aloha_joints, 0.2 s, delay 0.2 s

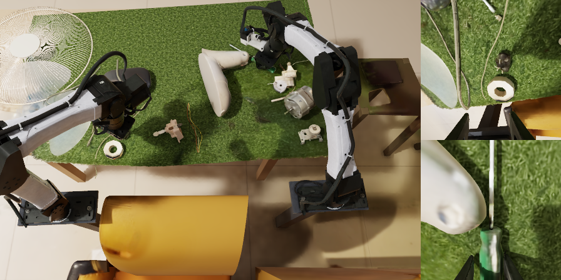R joints 16 135 108 -52 -8 -35, 470 -237 17, 14 20 -97, 79 -61 -1, 29. L joints -48 94 72 -73 -14 -19, 211 229 119, 13 23 -96, -48 -84 -27, 41. Camera -168 -25 1036, 34 -2 -94, -5 -100 1
[-0.839, 1.643, 1.262, -1.281, -0.249, -0.328, 0.45, 0.283, 2.361, 1.880, -0.910, -0.145, -0.619, 0.32]

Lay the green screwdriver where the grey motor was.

[-0.839, 1.643, 1.262, -1.281, -0.249, -0.328, 0.44, 0.283, 2.361, 1.880, -0.910, -0.142, -0.619, 0.00]
